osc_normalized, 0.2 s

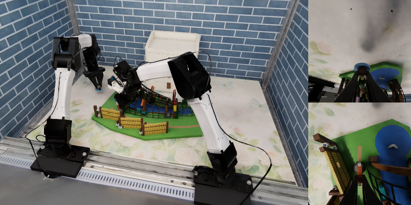R 268 147 77, 20 43 -88, 89 -45 -2, 10. L 416 330 69, -17 -19 -97, 75 -66 0, 19. Camera -467 -153 704, 77 15 -62, 20 -98 0

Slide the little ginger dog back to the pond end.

[0.015, 0.033, 0.000, 0.000, 0.004, -0.019, 1.00, 0.000, 0.000, 0.000, 0.000, 0.000, 0.000, 1.00]
